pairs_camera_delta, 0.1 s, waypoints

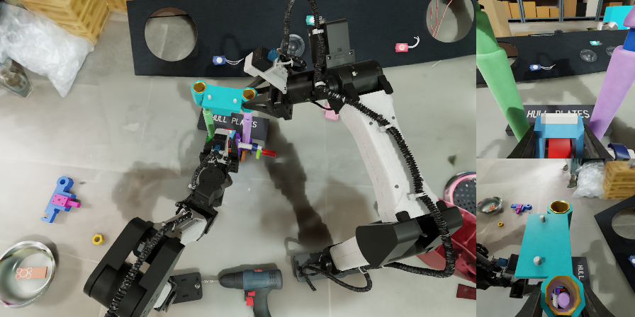R 24 -132 577, -87 4 50, 15 -93 34, 35. L -34 -60 742, 18 -87 45, 98 18 -5, 43. Camera 829, 0 -31 -95

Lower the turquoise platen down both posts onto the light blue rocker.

R: position x=+2 y=-3 z=+10 rotation rx=+1.8 ry=+0.9 rz=+1.6 grip=-35 | L: position x=+0 y=+0 z=+0 rotation rx=-0.1 ry=-0.2 rz=+0.3 grip=-43
